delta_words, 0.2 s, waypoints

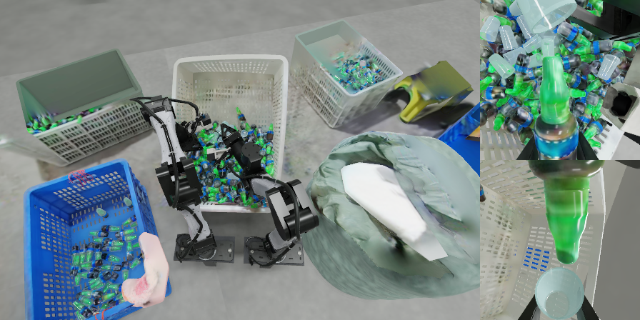R -44 755 570, -52 -5 85, -22 -96 -19, 28. L -142 784 516, 50 85 15, 42 -9 -90, 30. Camera 1304, 2 87 50, 100 -2 0

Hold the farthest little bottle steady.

R down 1 near 1 tipaway 0 close 28 L up 1 away 1 tipright 1 close 30
